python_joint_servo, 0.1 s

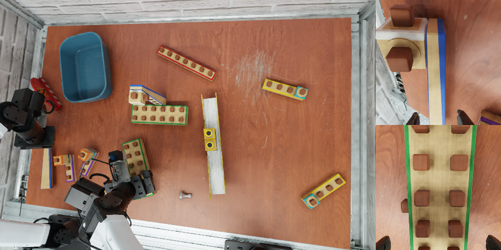R joints 68 119 88 -49 11 46, 195 86 55, 24 9 -97, 35 -94 -1, 93. L joints 10 114 77 -69 -28 -6, 278 430 59, -33 43 -84, 11 -87 -48, 35. Camera 318 -181 696, 9 17 -98, 7 -98 -17
right.servo_j([1.185, 2.079, 1.538, -0.848, 0.201, 0.803])
right.gripper.move(0.093)
left.servo_j([0.175, 1.994, 1.337, -1.200, -0.497, -0.099])
left.gripper.move(0.035)

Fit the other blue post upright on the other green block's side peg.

right.servo_j([1.176, 2.103, 1.500, -0.784, 0.198, 0.794])
right.gripper.move(0.094)
left.servo_j([0.209, 2.003, 1.275, -1.117, -0.505, -0.057])
left.gripper.move(0.034)
